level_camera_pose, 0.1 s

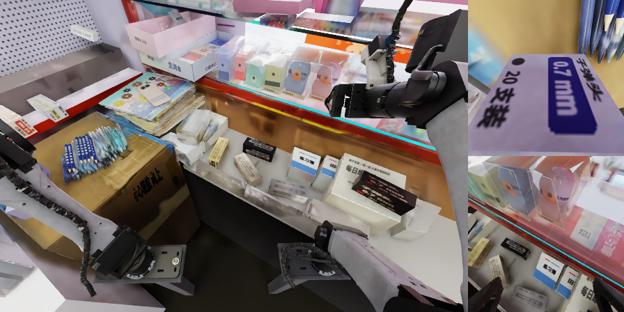R 273 249 380, -1 57 82, 100 0 2, 93. L -520 423 247, 10 98 -17, 89 -2 46, 42. Camera 624, 1 76 65, 100 -1 0
R568562345499557582600500502093 L370606312510598483589498546042

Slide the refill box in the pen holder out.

L373602311498599483600503502029
